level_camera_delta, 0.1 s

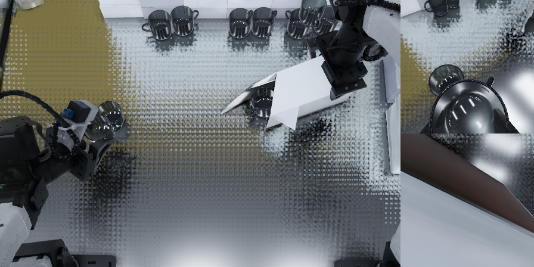R 238 789 403, -8 100 -4, 33 -1 -94, 86. L -229 765 273, 48 59 64, 81 -3 -58, 51. Camera 852, -3 94 34, 100 4 0

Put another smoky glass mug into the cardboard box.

R500500500500500500495 L533495517502508501494
